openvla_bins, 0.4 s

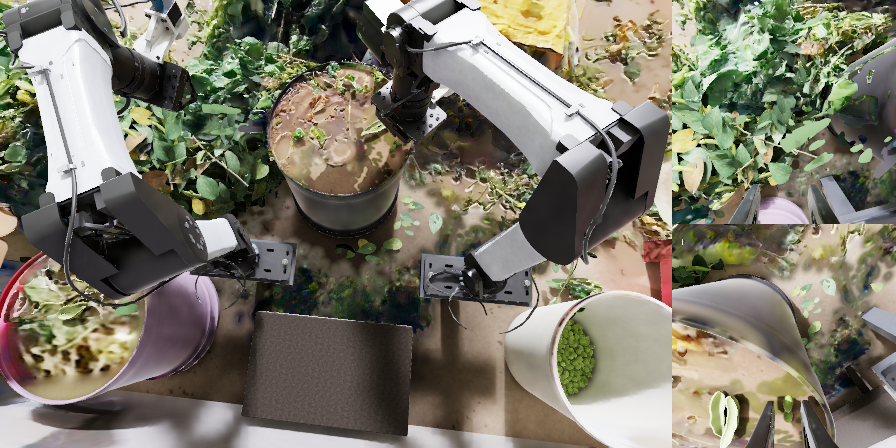R 115 -153 633, 6 26 96, 66 71 -24, 20. L -260 -221 616, 18 -11 98, 93 34 -13, 36. Camera 923, -5 -23 -97

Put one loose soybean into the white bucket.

128 129 134 128 128 128 53 128 128 128 128 128 128 97
